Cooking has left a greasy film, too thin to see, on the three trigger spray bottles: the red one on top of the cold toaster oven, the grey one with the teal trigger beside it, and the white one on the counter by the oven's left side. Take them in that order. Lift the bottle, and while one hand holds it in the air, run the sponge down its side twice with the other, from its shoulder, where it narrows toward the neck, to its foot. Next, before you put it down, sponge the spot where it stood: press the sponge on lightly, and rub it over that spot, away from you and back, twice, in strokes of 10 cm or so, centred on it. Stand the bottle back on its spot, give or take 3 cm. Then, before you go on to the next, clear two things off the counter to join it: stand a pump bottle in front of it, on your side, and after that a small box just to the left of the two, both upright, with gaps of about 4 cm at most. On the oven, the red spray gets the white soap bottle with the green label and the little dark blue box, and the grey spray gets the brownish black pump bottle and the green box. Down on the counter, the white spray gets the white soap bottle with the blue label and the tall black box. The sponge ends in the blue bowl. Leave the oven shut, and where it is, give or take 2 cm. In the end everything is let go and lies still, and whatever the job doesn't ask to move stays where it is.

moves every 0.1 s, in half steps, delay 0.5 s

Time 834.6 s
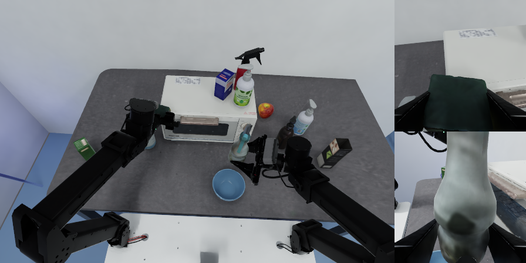C556 R525664340407517532532499595054 L463651376517543588598502480058

R478474549500526500490 L444518464500484500490
R474464558502530501490 L433520459500480500490
R486472542504524502490 L455516474497486501490
R485476544502524501490 L455518474497486501490
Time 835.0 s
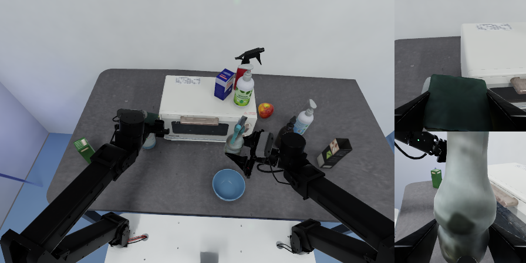C556 R522661345410517541541499591054 L453653369509543590599502489058

R476474553501526503490 L444524468498482499490
R474470563501530503490 L436530462498480499490
R485476544502522501490 L457520474498486499490
R487476545502524501490 L459522475498488499490
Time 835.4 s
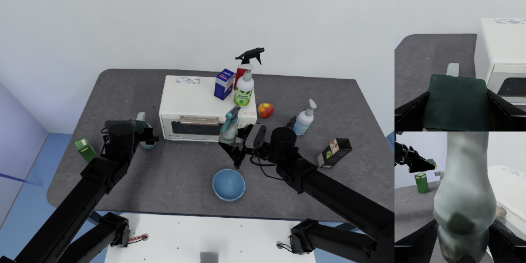C556 R518657353417518552553499585054 L444656362501542591600502498058

R479478552501526503490 L448528470498484499490
R476480562501532503490 L439534466497480501490
R487482545502524501490 L462524477497488501490
R486480542504524502490 L461526479497488501490
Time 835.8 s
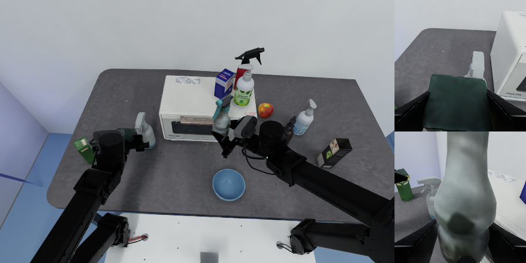C556 R512654362425518564565499576054 L433661356490542590599501510058

R479482548501526503490 L449532477500484500490
R476488553501530503490 L440538473500480500490
R490490538501524503490 L463522484500490500490
R490490538501524503490 L464520487500490500490
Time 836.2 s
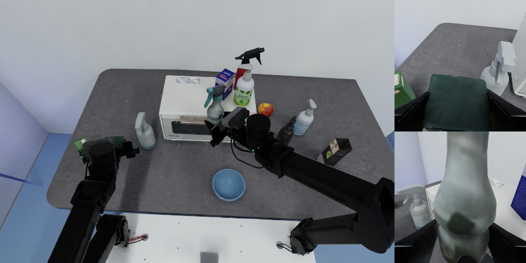C556 R508652371435519574575499566054 L423666351481543588598501521058

R482488545501528503490 L452528485502484501490
R476492549502530501490 L441538480500480500490
R489498532500522500490 L461520488502488501490
R492496534500522500490 L462518490502488501490
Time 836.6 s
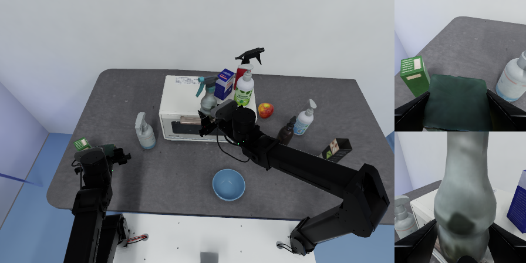C556 R504651378445519582583499556054 L413673346471545585595501531058

R484492546499528502490 L448528488502484501490
R479494552499530502490 L436538484500480500490
R490500535500522500490 L461522492502488501490
R495496538500520500490 L461518494501488503490
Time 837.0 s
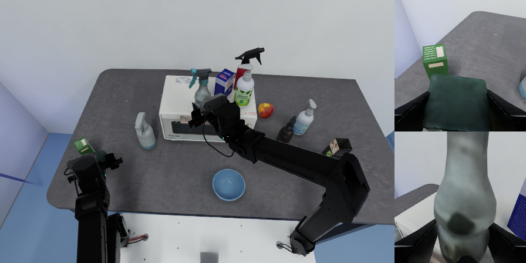C556 R500651384455519587589499546054 L405679343463545581591501541058

R491490551500522500490 L446526492500482500490
R487490558500524500490 L436532489500478500490
R489498564498522499490 L439530492501480503490
R490502571498522499490 L441528493503480504490
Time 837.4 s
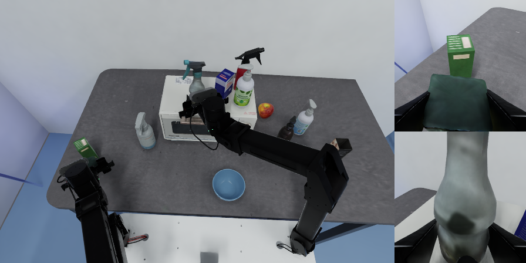C556 R495650393468520593594499533054 L395685340454546576586501552058

R496504554498518499490 L456518494503486504490
R502522537498514499490 L458520495504486502490
R503530526500510500490 L456530494502484501490
R500532522500508500490 L461530494502486501490
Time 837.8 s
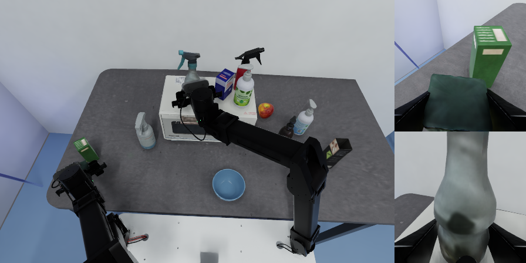C556 R491648402476519595597500524054 L385692338445548568579501562058

R504528515502508501490 L469524496503488504490
R506522510504506502490 L479522498503492504490
R506518505504506502490 L486518497504494502490
R506514505502506501490 L490514497504496502490
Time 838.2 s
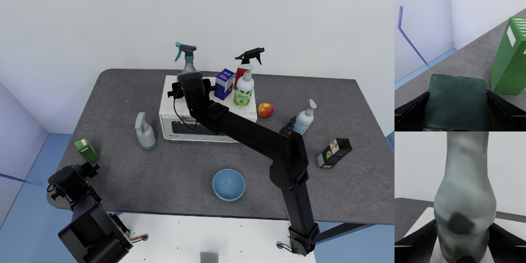C556 R490652411483521596598499518054 L376700336439549562572502569058

R507508504 L494514499
R507502504 L498514499
R507502504 L498508499
R507502504 L499508497
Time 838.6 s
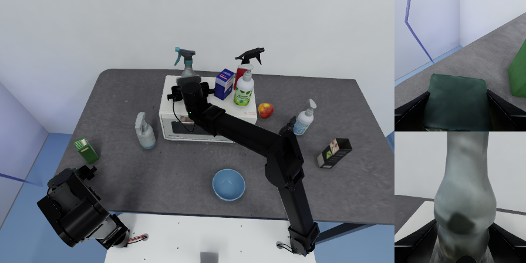C556 R489656412483521596598500517054 L373704336436549560569502572058

R507502504 L499512497
R505502503 L501514498
L501506498
L502506496
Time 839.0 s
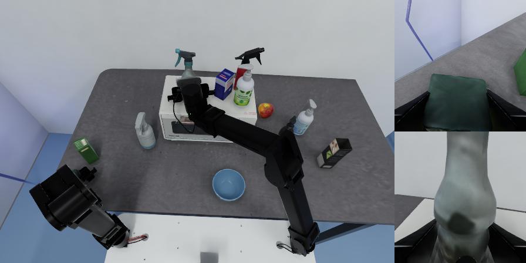C556 R489657412483521596599500517054 L372707336436548560569502573058

L504506495
L504506495
L504506495
L504508495
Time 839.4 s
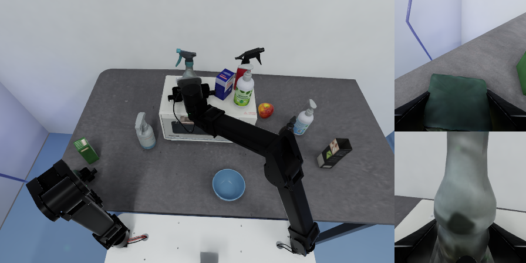C556 R490657412485520597599500515054 L372708336435547560569502573058

L504508497
L502506496
L502506496
L502506496
L502506496
L502506496
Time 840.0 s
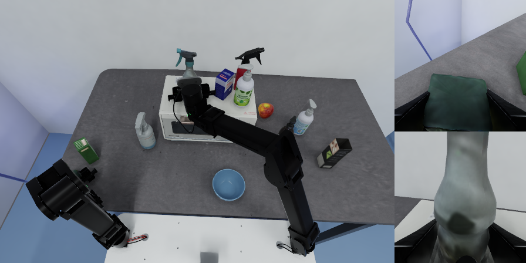C556 R490657412485520597599500515054 L372708336435547560568501573058

L502506496
L502506496
L502504496
L501504498
L501504498
hold
R500502500500500500515 L501504498498498499523
R500502500500500500515 L501504498498498499523
R498500499500500500512 L503504499498500499518
R498504499 L507504504
R498504499 L506504505
L507504504
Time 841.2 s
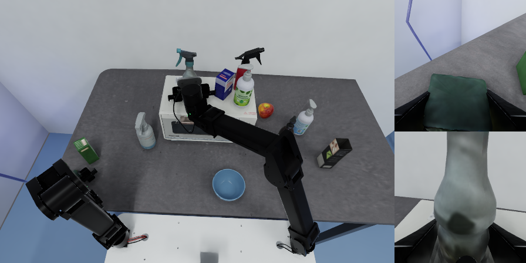C556 R490656412486520597599500515061 L371708335434546559567502574069

L507504504
R502500483 L509496500
R504496469 L512488497
R508484448 L510478494
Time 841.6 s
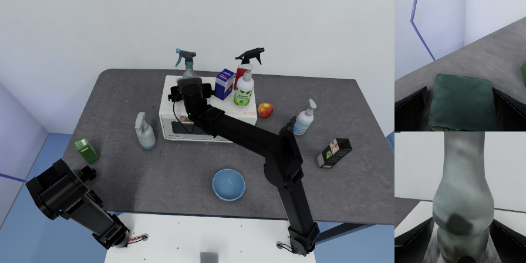C556 R490656412486519597599500514068 L371708335433546558567502575079

R510472434 L504472491
R528474434503502504500 L498464495505496504500
R543484439502506501500 L494460499507496508500
R542488456502506501500 L491462500507496508500
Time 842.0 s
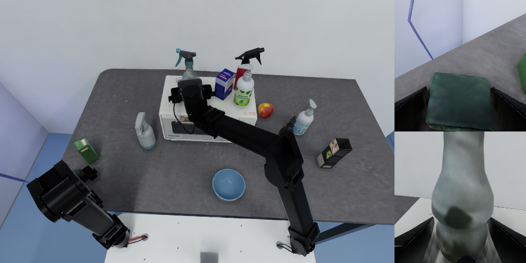C556 R491658410486521597599499515068 L373708335436549559568502573079

R550492462501508503500 L490462502507496508500
R557496461501506503500 L492460503507496508500
R567496459501508503500 L491458505509496509500
R542492474503506504500 L486464506509496509500
